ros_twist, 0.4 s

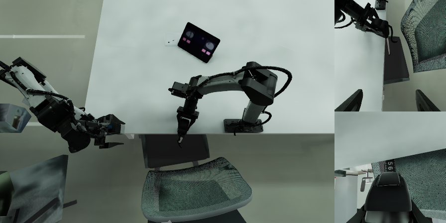R -19 -81 69, -74 22 -63, -34 -94 7, 43. L -82 184 222, 3 -73 -68, -100 1 -5, 76. Camera -205 2 856, 32 0 -95, 0 -100 0

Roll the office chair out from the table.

right_twist: {linear: {x: 0.000, y: 0.000, z: 0.000}, angular: {x: 0.00, y: 0.00, z: 0.00}}
right_gripper: {position: 0.000}
left_twist: {linear: {x: 0.000, y: 0.000, z: 0.000}, angular: {x: 0.00, y: 0.00, z: 0.00}}
left_gripper: {position: 0.075}
